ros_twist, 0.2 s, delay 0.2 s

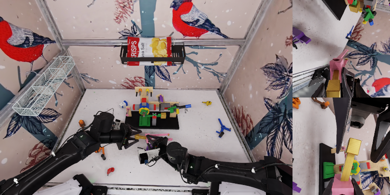R 202 8 183, 68 70 -23, 41 -10 91, 23. L 202 55 212, 30 -82 -49, 45 -33 83, 44. Camera -120 -6 802, 70 4 -72, 3 -100 -2

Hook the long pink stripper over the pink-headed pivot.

right_twist: {linear: {x: 0.000, y: 0.000, z: 0.000}, angular: {x: 0.00, y: 0.00, z: 0.00}}
right_gripper: {position: 0.012}
left_twist: {linear: {x: 0.000, y: 0.000, z: 0.002}, angular: {x: 0.00, y: 0.00, z: 0.00}}
left_gripper: {position: 0.043}
